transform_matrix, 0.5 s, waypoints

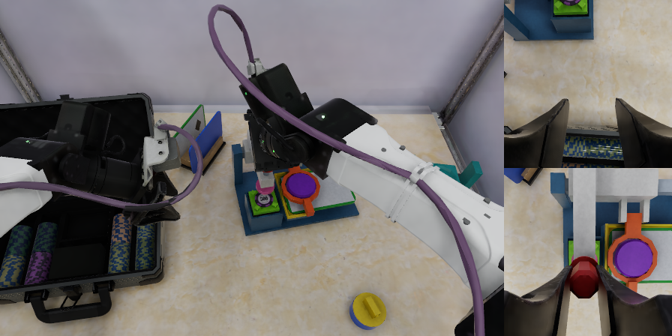R 414 -37 221, 68 13 -72, 19 -98 0, 22. L 342 131 180, 17 -80 -57, -98 -20 0, 46. Camera 8 5 719, 61 -2 -79, -1 -100 2
right matrix: 0.706 0.191 0.682 0.414 0.136 -0.982 0.135 -0.037 0.695 -0.002 -0.719 0.221; gripper: 0.022
left matrix: 0.112 -0.979 0.168 0.342 -0.560 -0.202 -0.803 0.131 0.821 -0.004 -0.571 0.180; gripper: 0.046

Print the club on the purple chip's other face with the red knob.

right matrix: 0.699 0.191 0.689 0.425 0.131 -0.981 0.140 -0.100 0.703 -0.007 -0.711 0.224; gripper: 0.000
left matrix: 0.111 -0.979 0.170 0.343 -0.556 -0.203 -0.806 0.132 0.824 -0.005 -0.567 0.180; gripper: 0.045
